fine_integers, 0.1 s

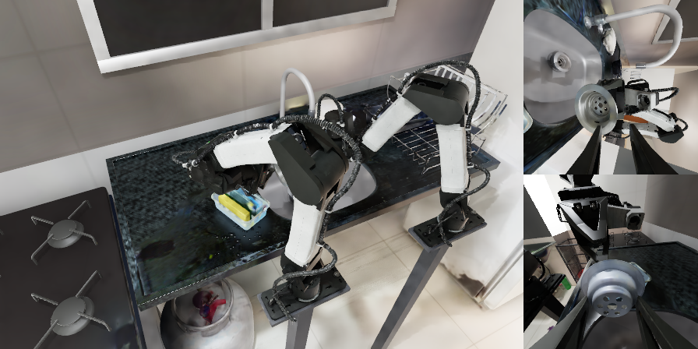R 281 132 132, -4 99 -13, 99 3 -12, 60. L 268 186 183, 36 -88 -32, 9 -31 95, 37. Camera -346 503 794, 66 -31 -69, -42 -91 0
28094,13170,13173,-13316,-12389,-10305,6008,26808,18563,18348,18765,3385,2838,3670

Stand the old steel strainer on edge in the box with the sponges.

28188,13253,13517,-13149,-12382,-10533,4864,26809,18564,18349,18766,3385,2838,3554
